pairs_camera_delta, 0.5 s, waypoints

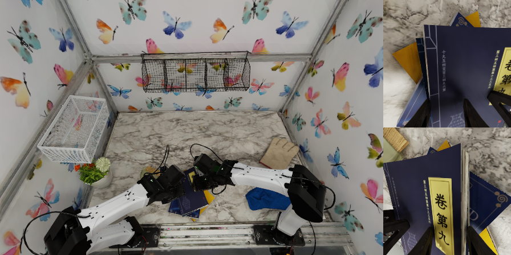R 27 270 816, -42 48 77, 88 2 47, 43. L -60 293 796, 30 37 88, 88 -47 -9, 42. Camera 878, 0 -64 -77

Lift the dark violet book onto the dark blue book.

R: position x=+14 y=-6 z=-3 rotation rx=-0.8 ry=-0.2 rz=-0.3 grip=+37 | L: position x=-12 y=+1 z=-8 rotation rx=-0.1 ry=+0.5 rz=+0.1 grip=+38
